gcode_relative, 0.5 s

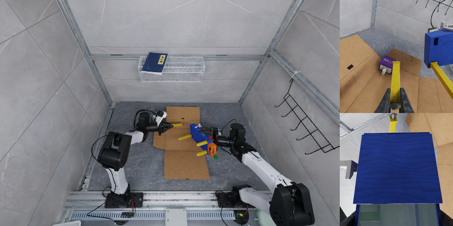R 264 -113 216, 27 94 -21, -45 -7 -89, 84. L 388 49 155, 21 -97 -15, -92 -25 30, 11. Camera -114 64 889, 64 -1 -77, 0 -100 1

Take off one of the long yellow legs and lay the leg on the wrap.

T1 G91 G1 X0.0 Y0.0 Z0.1 A0.0 B0.0 C0.0 S70.4
T2 G91 G1 X40.3 Y-16.0 Z-40.2 A8.1 B-6.5 C-8.4 S0.0
